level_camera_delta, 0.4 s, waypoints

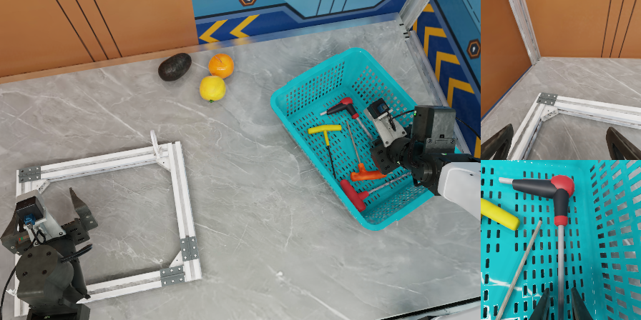R 317 748 322, -15 81 56, 85 -18 49, 21. L -357 655 154, -47 24 85, 88 15 44, 94. Camera 774, 1 94 35, 100 -1 0

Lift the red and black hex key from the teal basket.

R500506502501500500499
